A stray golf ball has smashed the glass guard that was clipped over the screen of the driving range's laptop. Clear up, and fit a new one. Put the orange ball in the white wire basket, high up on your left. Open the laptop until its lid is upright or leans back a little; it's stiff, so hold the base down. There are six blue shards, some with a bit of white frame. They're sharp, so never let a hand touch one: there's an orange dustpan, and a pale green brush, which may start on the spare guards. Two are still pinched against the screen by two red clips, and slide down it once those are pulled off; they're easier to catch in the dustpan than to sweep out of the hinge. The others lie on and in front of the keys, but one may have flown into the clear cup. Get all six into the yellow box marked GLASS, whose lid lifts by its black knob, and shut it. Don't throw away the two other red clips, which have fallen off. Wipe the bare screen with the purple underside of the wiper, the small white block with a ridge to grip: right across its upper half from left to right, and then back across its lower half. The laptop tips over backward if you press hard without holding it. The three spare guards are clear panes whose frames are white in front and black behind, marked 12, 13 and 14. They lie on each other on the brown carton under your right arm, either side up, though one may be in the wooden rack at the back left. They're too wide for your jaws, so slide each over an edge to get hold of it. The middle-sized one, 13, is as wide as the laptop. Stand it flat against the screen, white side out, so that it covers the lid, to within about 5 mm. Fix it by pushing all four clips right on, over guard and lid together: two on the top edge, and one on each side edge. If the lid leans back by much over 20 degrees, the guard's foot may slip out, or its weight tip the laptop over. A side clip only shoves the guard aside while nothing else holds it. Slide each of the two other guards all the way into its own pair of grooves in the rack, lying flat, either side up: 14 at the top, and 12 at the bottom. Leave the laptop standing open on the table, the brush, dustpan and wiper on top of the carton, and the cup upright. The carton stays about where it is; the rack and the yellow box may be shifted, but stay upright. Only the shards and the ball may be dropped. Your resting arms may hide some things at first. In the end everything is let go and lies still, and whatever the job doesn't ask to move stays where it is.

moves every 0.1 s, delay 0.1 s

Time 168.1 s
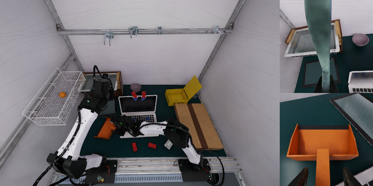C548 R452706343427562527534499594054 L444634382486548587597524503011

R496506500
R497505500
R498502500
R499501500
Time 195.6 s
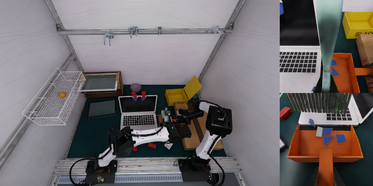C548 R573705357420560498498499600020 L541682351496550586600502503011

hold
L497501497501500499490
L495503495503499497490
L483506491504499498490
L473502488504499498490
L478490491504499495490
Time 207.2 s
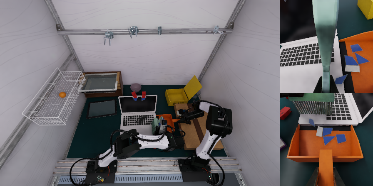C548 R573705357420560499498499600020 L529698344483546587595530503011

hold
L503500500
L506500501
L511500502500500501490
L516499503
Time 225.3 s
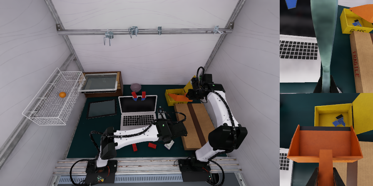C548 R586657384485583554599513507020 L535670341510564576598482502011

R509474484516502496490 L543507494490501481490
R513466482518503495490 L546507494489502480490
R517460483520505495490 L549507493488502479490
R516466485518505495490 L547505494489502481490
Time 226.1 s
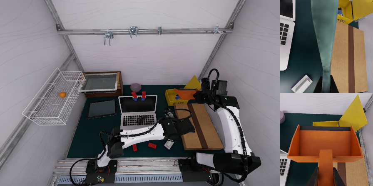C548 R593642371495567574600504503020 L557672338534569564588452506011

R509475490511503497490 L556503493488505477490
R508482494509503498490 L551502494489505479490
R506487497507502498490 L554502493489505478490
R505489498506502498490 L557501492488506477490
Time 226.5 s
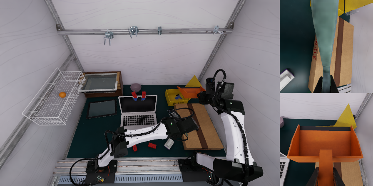C548 R594639369497563578600502502020 L568673337545568557579440509011

R504490499506502499490 L552500492490506479490
R504490499506502499490 L555501491489507477490
R504490499506502499490 L557501491489508476490
R504490499505502499490 L552499492490508478490
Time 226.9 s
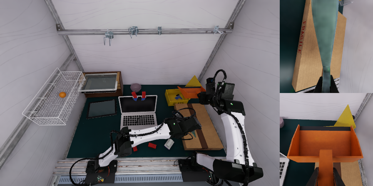C548 R594638368498562579600501502020 L580675336558565549569429512011

R503492501504501499490 L555501492490509477490
R502496502 L557501492489510476490
L551498493491509478490
L548507494491508481490
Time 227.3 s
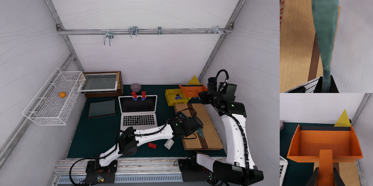C548 R595636368499559581600500501020 L592679335570559541559420515011

L543514494492507483490
L539513495493507484490
L531518495495506487490
L524516495496505490490
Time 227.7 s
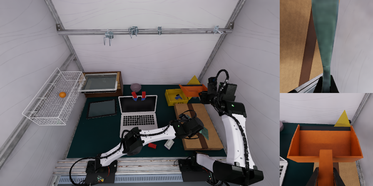C548 R595636368499558581600500501020 L599685334575555535553417518011

L519515495497504491490
L516515495497504493490
L514518495497504495490
L513517495497504495490
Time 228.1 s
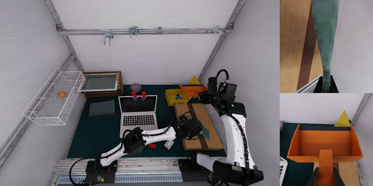C548 R595636368499558581600500501020 L601688334577554534551416518011

L512516495498504495490
L511517495498504496490
L511514495498504496490
L511512495499504496490
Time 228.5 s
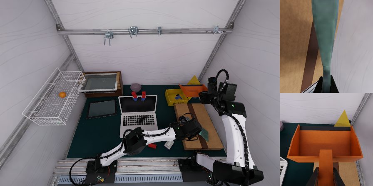C548 R595636368499558581600500501020 L601692334577554534551416518011

L510513495499504496490
L510513495499504497490
L510509496499504497490
L511505496499504496490
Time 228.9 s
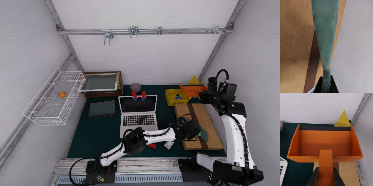C548 R595636368499558581600500501020 L600694334577555534551416518011

L511505496499504496490
L511505496499504496490
L511504496499504496490
L510504496499504496490
L507501497500503497490
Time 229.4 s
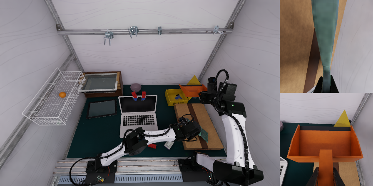C548 R595636368499559581600500501020 L602696333578554532550416518011

L505497498
L502497499
L501497500
L501498500
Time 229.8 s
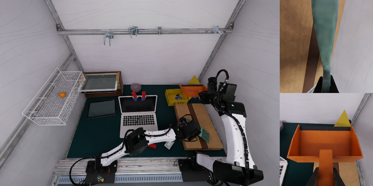C548 R595636368499559581600500501020 L603695333580552530549415517011

hold
hold
L502494501501499498519
L504491501501499496519
L499498498501499496516
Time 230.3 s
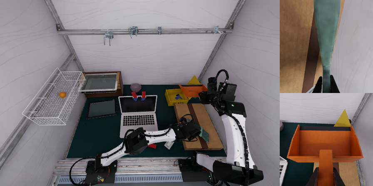C548 R595636368499559581600500501020 L604695333581551530548414517028

L493508495501499497500
L486519492
L482516490501499500500
L478493489502498496500
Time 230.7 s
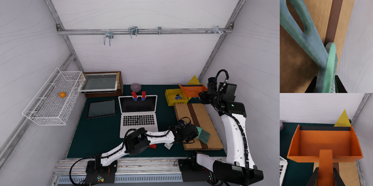C548 R595636368499559581600500501020 L600707332579553530550415517028

L472481488502498496500
L462486484501498499500
L457489481500499501500
L451484482501500505500
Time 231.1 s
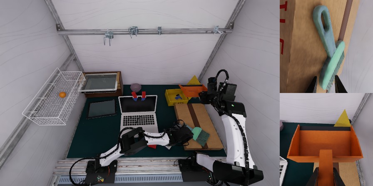C548 R595636368499559581600500501020 L590707329579553531550415517028

L446478484503500508500
L447466506508498510500
L448457526512496511500
L447455544516494512507
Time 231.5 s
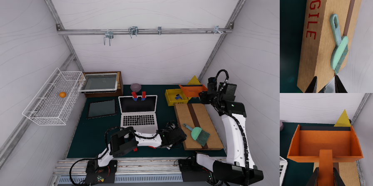C548 R595636368499559581600500501020 L577699328576555533555417513028

L438462556518491515507
R501501499500502501490 L430469556519490518507
R502502499499503501490 L427472550520490520500
R502505495498505499490 L425470542521491521506
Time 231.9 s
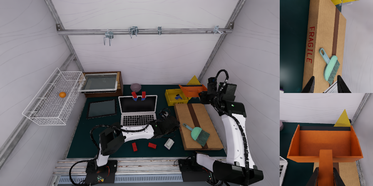C548 R595637368499559580600500501020 L561685347567554551561421504038

R502506492498507496490 L424468539521491522500
R489510484499506494490 L421467537521490523505
R474510477501503492490 L420468535521490524500
R461508470505499491490 L418471532520489525500
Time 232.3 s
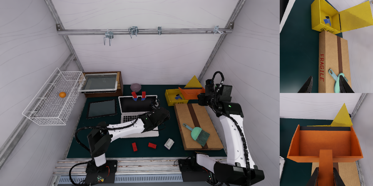C548 R590643365503563577600495500020 L540673362553551568573432494044

R459505470509498492490 L417473529519489525500
R461505473511498494490 L416474526517488525500
R463505477513498496490 L414474524516487525500
R465503481515498498490 L414474522514485524500
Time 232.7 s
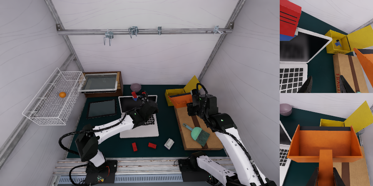C548 R572649354496560580598487515020 L517663374535544583585448492044

R464502483517498501490 L413475519512484523500
R463500485519499504490 L422479515510484520500
R462499487520499508490 L430483512507485517500
R458500488520501511490 L450489506504489513500
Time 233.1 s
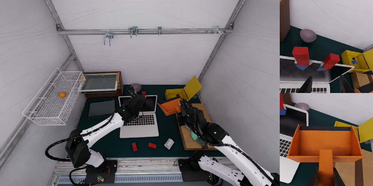C548 R556657345484552584594482529020 L494654382514537592593463500044

R456500489520502514490 L464494503502492509500
R453501489519503517490 L479498497501495506500
R453503489518505519490 L486500494500497504500
R456503492516509519490 L489500493500498502500
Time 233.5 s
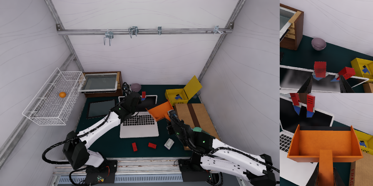C548 R538665337471539587592484537020 L488652385507535593595469504044

R457505494515511519490 L490500493
R459502498514514520490 L490500493
R460501499513516521490 L490500493
R463498503512518522490 L491500494
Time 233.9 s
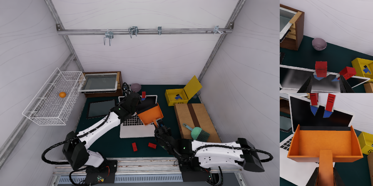C548 R521677334472530591593485534020 L487652384507535594595469504044

R466501504511519521490 L493501496
R466501507511520520490 L496503498
R465499508511520521490 L498504499
R464502512511519520490 L500504499
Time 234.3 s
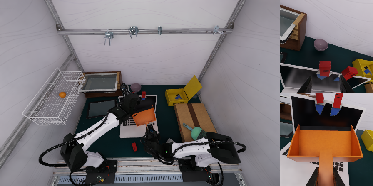C548 R507686336481522596597490521020 L485651383506535594595469506044

R465505515510518519490 L500502500
R474503517508514514490
R482500519506511510490
R499494523506511506490
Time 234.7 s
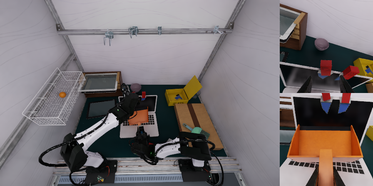C548 R495693339488516598599499513020 L485652383505535593595470506044

R510493527505511502490
R512493519505510500490
R509493510504507500490
R505495502503505500490
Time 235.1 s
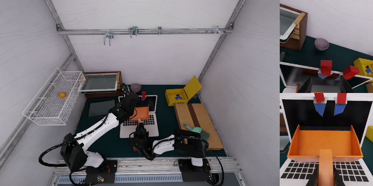C548 R497692347494514599600501506020 L485652383505535593595470506044

R504496499503504500490
R505497499502504499490
R505498499502505499490
R505499499502504499490
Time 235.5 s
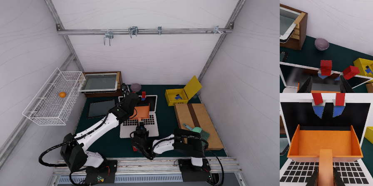C548 R497692347495512599600501505020 L485652383505535593595470506044

R503499499501503499490
hold
R499498499
R499498500
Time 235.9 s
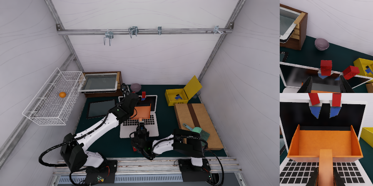C548 R498692347498511599600499502020 L485652383505535593595470506044

R498498500
hold
hold
hold
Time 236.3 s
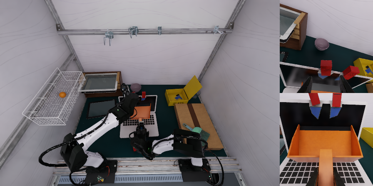C548 R498692347498511599600499502020 L485652383505535593595470506044

hold
hold
R498499502 L507496506502502498500
R497499504500499501490 L513492513504504496500
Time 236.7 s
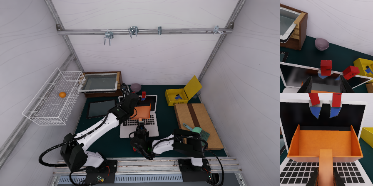C548 R498692347498512599600499502020 L485652383506535593595470506044

R497500506 L512498521504503496500
R498501507 L509502525503502498500
R497502507 L505503524
R497503506 L504497516503501499500
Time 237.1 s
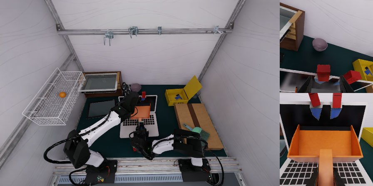C548 R497691347498511599600501502020 L487656389507536593595469505044

R497504507 L504496510503501500500
R498504507 L505497507
R498504507 L504500507502501501500
R498504506 L503504507
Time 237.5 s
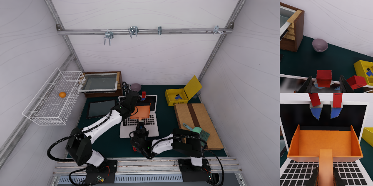C548 R497691348498511599600501502020 L487656391507535594595468505044

R498504506 L502506506500500501500
R498504505 L502505505
R498503505 L501506505500500502500
R498503504 L499507505499500502500
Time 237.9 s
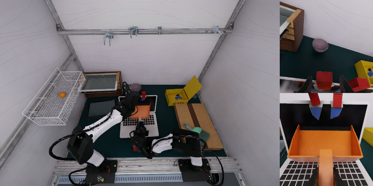C548 R497691349498511599600501502020 L487658392506535593595469505044

R498503504 L499506504
R499503503 L500505503
R499502502 L502504502
L502504502
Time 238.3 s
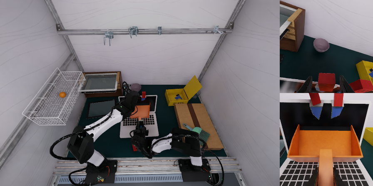C548 R497692350497511599600501503020 L486659393506536593595469506044

L502504502
L502504502
L502503501
hold
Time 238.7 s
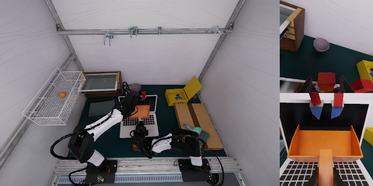C548 R497692350497511599600501503020 L487660393506536593595470506044

hold
hold
hold
L500501500500500501460
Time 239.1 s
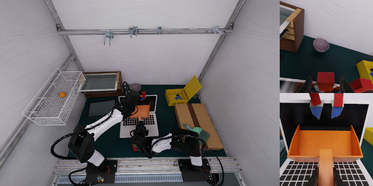C548 R497692350497511599600501503020 L487659393506536593595470505044

L500502499500500501460
L500502499500500501474
L500501499500499500474
L500502499499499500474
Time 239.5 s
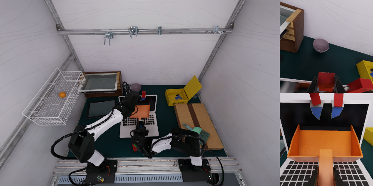C548 R497692350497511599600501503020 L487659393506535593595471505026

hold
L498501500
L498501500
L498501500
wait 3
L499495499499500502490
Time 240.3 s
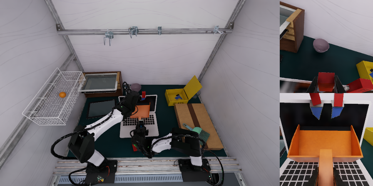C548 R497692350497511599600501503020 L487659393506535593595470506026

L498489499498500502490
L498485499
L498481499
L498477499
